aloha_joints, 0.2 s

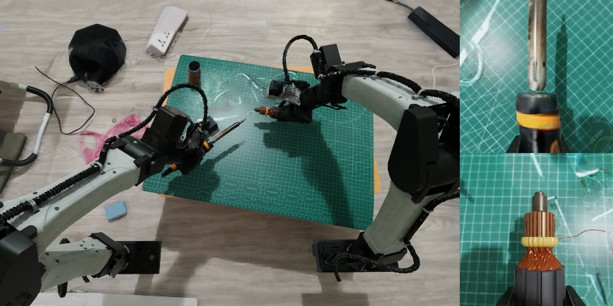R joints 12 120 84 -42 -32 -65, 401 -134 57, 6 56 -83, 99 -15 -3, 37. L joints -31 85 45 -20 11 18, 273 107 77, 31 -41 -86, -79 -61 0, 24. Camera 49 29 729, 32 -1 -95, -1 -100 1
[-0.545, 1.488, 0.779, -0.354, 0.185, 0.317, 0.26, 0.208, 2.095, 1.462, -0.736, -0.564, -1.143, 0.40]

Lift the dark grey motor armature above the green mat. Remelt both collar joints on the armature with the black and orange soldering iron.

[-0.525, 1.525, 0.686, -0.181, 0.305, 0.458, 0.00, 0.192, 2.135, 1.441, -0.654, -0.504, -1.146, 0.00]
